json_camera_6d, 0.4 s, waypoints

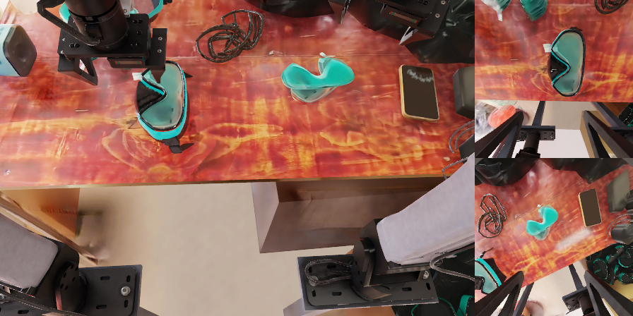R 200 -195 489, 7 24 97, 90 41 -16, 92. L -169 -125 506, -5 37 93, 100 -4 6, 92. Camera 558, 3 -49 -87
{"right": {"position": [0.200, -0.195, 0.489], "rotation": [0.433, -0.883, 0.183, 0.899, 0.407, -0.165], "gripper": 0.092}, "left": {"position": [-0.169, -0.125, 0.506], "rotation": [-0.056, -0.927, 0.370, 0.997, -0.035, 0.064], "gripper": 0.092}}

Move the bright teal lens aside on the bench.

{"right": {"position": [0.183, -0.195, 0.546], "rotation": [0.721, -0.667, 0.186, 0.684, 0.645, -0.340], "gripper": 0.092}, "left": {"position": [-0.142, -0.094, 0.565], "rotation": [-0.081, -0.862, 0.500, 0.996, -0.046, 0.082], "gripper": 0.092}}
